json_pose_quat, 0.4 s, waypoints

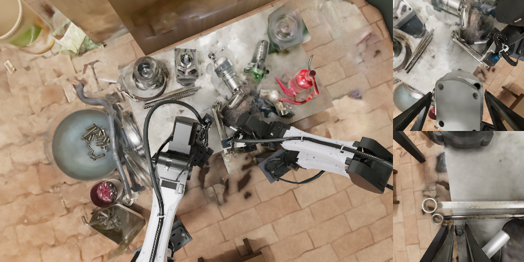R 183 -157 15, 14 44 -89, 94 -33 -2, 16. L 270 -14 210, 14 -36 -92, -94 -34 -1, 91. Camera 216 14 894, 11 -8 -99, -56 -83 0
{"right": {"position": [0.183, -0.157, 0.015], "rotation": [0.146, -0.794, -0.560, -0.188], "gripper": 0.016}, "left": {"position": [0.270, -0.014, 0.210], "rotation": [0.108, 0.802, -0.565, 0.161], "gripper": 0.091}}

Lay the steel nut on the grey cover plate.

{"right": {"position": [0.185, -0.161, 0.033], "rotation": [0.133, -0.797, -0.559, -0.186], "gripper": 0.000}, "left": {"position": [0.268, -0.009, 0.221], "rotation": [0.108, 0.804, -0.563, 0.158], "gripper": 0.092}}
